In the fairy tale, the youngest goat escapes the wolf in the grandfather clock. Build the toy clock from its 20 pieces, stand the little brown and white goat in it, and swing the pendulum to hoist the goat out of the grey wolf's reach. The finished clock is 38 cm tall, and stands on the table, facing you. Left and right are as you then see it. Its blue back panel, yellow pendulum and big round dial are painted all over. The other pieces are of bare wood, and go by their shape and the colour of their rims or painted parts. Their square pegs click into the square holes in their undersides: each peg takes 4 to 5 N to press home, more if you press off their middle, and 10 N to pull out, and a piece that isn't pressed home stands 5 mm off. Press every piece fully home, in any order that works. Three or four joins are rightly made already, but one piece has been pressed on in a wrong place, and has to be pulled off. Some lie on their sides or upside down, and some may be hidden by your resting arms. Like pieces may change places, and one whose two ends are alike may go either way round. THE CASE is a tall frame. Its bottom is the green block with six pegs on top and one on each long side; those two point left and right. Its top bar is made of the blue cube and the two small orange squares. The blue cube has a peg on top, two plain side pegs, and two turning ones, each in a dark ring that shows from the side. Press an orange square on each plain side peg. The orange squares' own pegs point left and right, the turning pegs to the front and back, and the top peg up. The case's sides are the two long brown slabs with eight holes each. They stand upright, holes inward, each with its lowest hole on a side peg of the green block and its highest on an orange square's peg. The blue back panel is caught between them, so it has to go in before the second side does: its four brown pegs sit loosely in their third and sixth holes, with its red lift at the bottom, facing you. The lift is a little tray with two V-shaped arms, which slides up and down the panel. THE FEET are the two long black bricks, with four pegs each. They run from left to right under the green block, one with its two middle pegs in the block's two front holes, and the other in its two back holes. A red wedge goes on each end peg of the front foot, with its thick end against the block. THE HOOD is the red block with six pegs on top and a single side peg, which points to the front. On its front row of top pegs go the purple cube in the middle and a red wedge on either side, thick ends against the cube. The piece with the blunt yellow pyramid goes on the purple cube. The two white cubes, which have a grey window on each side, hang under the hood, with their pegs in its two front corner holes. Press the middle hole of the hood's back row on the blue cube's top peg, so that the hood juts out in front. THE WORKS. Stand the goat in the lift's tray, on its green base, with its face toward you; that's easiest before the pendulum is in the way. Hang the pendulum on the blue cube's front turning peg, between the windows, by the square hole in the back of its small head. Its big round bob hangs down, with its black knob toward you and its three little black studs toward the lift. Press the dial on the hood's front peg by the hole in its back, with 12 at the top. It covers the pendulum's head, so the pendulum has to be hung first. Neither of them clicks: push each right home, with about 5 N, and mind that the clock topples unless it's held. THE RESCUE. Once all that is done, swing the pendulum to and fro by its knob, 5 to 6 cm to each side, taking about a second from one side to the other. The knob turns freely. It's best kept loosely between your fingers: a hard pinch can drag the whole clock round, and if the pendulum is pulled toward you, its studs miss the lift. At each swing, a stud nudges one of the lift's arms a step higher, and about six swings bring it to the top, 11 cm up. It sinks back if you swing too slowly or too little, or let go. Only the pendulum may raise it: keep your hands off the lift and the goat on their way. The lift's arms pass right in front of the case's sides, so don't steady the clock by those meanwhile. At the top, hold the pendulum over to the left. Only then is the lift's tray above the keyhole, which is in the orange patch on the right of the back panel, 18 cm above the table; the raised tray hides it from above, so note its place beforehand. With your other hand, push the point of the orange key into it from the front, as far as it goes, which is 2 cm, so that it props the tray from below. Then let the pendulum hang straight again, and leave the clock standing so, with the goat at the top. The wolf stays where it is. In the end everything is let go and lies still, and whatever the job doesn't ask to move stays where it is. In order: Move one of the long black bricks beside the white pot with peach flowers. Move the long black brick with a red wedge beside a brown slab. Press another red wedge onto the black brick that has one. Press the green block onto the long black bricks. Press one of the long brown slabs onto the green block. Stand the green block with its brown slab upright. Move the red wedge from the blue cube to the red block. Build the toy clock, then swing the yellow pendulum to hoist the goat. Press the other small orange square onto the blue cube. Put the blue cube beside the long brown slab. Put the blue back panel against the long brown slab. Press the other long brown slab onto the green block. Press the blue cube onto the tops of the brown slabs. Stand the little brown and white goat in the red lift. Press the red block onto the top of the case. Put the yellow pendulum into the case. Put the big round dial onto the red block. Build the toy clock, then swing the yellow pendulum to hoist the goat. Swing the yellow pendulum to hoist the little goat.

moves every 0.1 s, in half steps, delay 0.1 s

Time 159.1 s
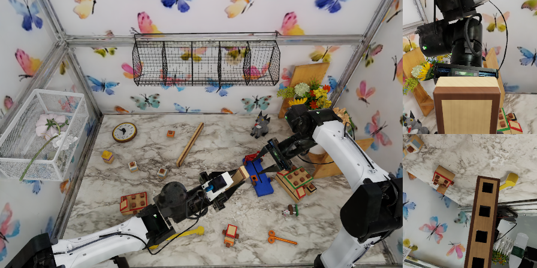C550 R545663350426566488550543425040 L524641330588492546546526415031

R615544470593472490500 L450588429426506547490
R597554489594466483500 L448562436437504535490
R588560502592466477500 L451536442449502524490
R580562512588466470500 L463510458465500512490
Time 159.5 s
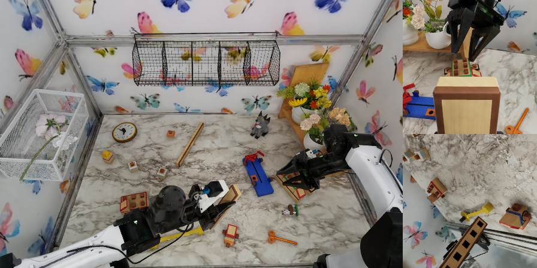C550 R563668344427568510555567450040 L518650320589522541540507409031

R577560514586468464500 L474492467476500503490
R574558511582468459500 L486486481486500499490
R574558511579468456500 L491486490492500497490
R575560506575468452500 L496484493
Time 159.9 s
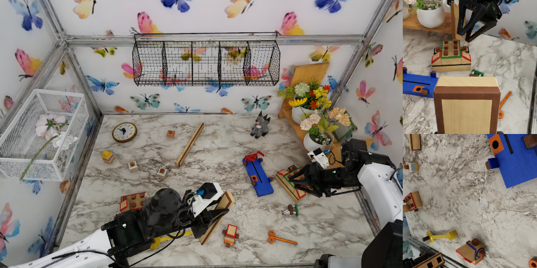C550 R575677345433569528567572483040 L514651316588529538541498409031

R575560503574470448500 L496482493
R574560499570470443500 L499482501
R575558497567470440500 L501484510
R573558494562470434500 L501484507
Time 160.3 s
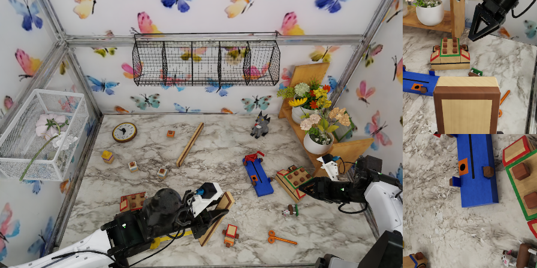C550 R586685344444569545581558512040 L514651316588530538540496409031

R573558492559470431500 L502482506
R576556492557470425500 L501476501
R581552495556472418500 L500474500503502495490
R560556498544474429500 L500474500503500495490
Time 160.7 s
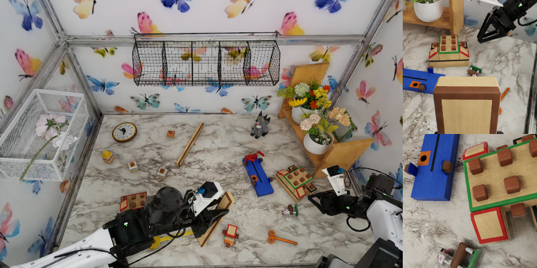C550 R597694342458569559591526533040 L514653316588531537540495408031

R535558501533476441500 L500474503503500495490
R501556501513482467500 L500474503503500495490
R479556500499488487500 L500474503503500495490
R480538502496492496500 L500474503503500495490
